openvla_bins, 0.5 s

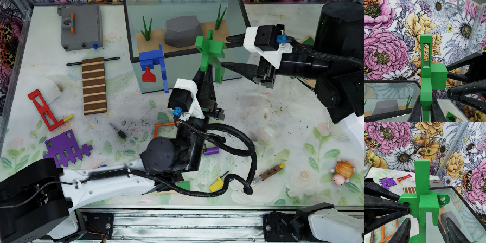R 93 -131 552, -92 -20 34, 22 -98 1, 46. L 46 -99 570, 22 -97 1, 92 21 -34, 12. Camera 844, -2 -34 -94

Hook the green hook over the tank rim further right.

137 129 125 128 128 128 124 128 128 127 128 129 128 0
